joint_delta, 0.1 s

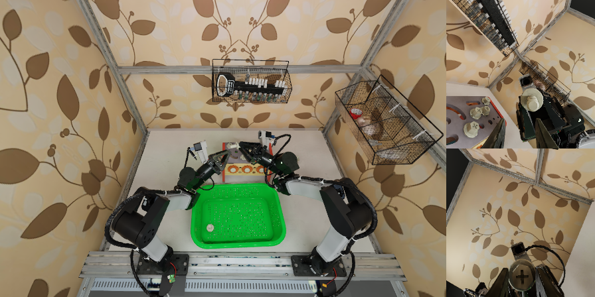R joints 27 101 51 70 -36 84, 374 -4 297, 41 87 28, 39 12 -92, 30. L joints -27 93 34 78 23 -55, 356 53 275, 61 -74 29, -66 -27 70, 34. Camera -112 57 875, 63 2 -77, 1 -100 -1

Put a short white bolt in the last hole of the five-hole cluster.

R472477490465486473470 L502367448340510573501
